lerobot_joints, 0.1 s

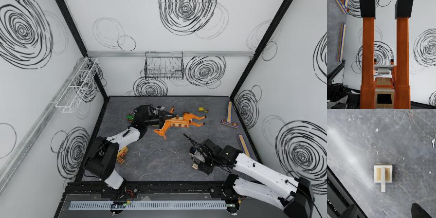R joints 46 55 39 -58 -3 -10, 122 -163 85, 14 22 -96, 84 -54 0, 63. L joints -25 92 52 36 58 -101, 319 -1 265, 12 -99 -2, 24 1 97, 32. Camera -126 65 886, 64 -1 -77, 0 -100 1
{"right_j1.pos": 46.3, "right_j2.pos": 55.5, "right_j3.pos": 38.6, "right_j4.pos": -58.0, "right_j5.pos": -3.4, "right_j6.pos": -10.4, "right_grip.pos": 68, "left_j1.pos": -25.1, "left_j2.pos": 91.9, "left_j3.pos": 52.5, "left_j4.pos": 36.2, "left_j5.pos": 57.9, "left_j6.pos": -101.5, "left_grip.pos": 34}

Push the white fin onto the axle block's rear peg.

{"right_j1.pos": 45.8, "right_j2.pos": 55.2, "right_j3.pos": 38.6, "right_j4.pos": -58.5, "right_j5.pos": -3.7, "right_j6.pos": -10.9, "right_grip.pos": 68, "left_j1.pos": -25.1, "left_j2.pos": 91.9, "left_j3.pos": 52.5, "left_j4.pos": 36.2, "left_j5.pos": 57.9, "left_j6.pos": -101.5, "left_grip.pos": 19}
